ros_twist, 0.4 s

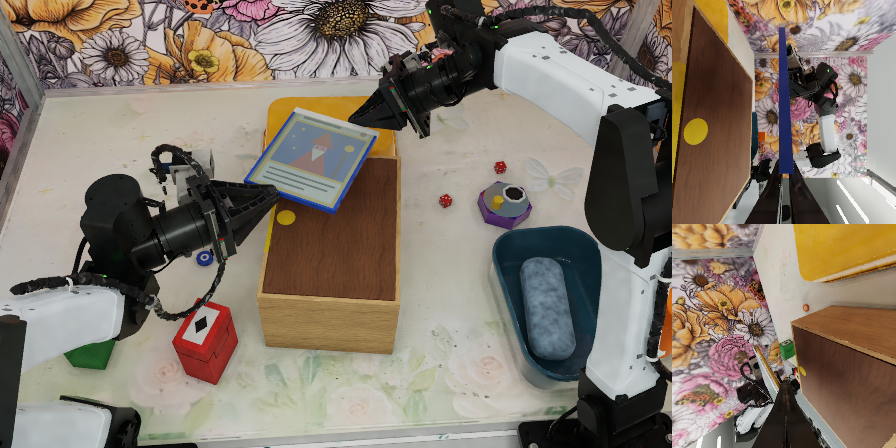R 398 -23 226, 8 85 -52, -24 -49 -84, 0. L 266 99 228, 43 -90 0, -1 0 100, 7. Camera -240 47 813, 61 -4 -79, -6 -100 0

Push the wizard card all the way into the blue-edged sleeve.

right_twist: {linear: {x: -0.034, y: 0.021, z: -0.001}, angular: {x: 0.00, y: -0.01, z: -0.01}}
right_gripper: {position: 0.000}
left_twist: {linear: {x: 0.000, y: 0.001, z: 0.000}, angular: {x: 0.00, y: 0.00, z: 0.00}}
left_gripper: {position: 0.000}
